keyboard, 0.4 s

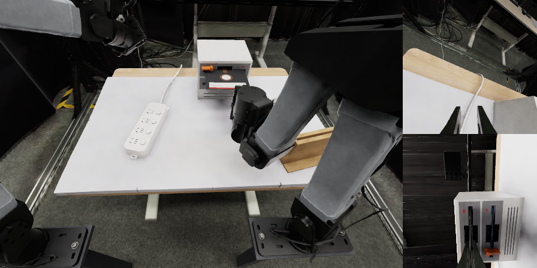R 137 335 447, 18 5 98, -1 100 -5, 3. L -199 270 594, 5 51 86, 86 -46 22, 21. Camera 465, 2 78 63, 100 -2 0

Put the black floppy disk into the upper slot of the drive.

R> f2 w10 x3
